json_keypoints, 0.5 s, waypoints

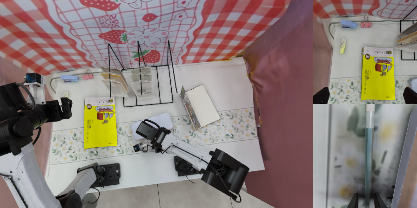R 117 -63 14, -2 6 -100, 98 21 0, 22. L 276 272 312, 49 -1 -87, -2 -100 0, 95. Camera 101 -53 910, 22 -3 -98, -12 -99 0
{"right": {"points": [118.4, -69.5, 133.9, 96.0, -67.0, 14.2, 137.1, -58.1, 14.0]}, "left": {"points": [217.2, 272.5, 417.2, 274.4, 214.4, 312.1, 277.0, 329.0, 312.7]}}

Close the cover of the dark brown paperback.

{"right": {"points": [118.9, -70.1, 183.6, 95.8, -67.4, 63.9, 137.2, -58.4, 63.6]}, "left": {"points": [217.2, 272.5, 417.2, 274.4, 214.4, 312.2, 277.0, 329.0, 312.7]}}
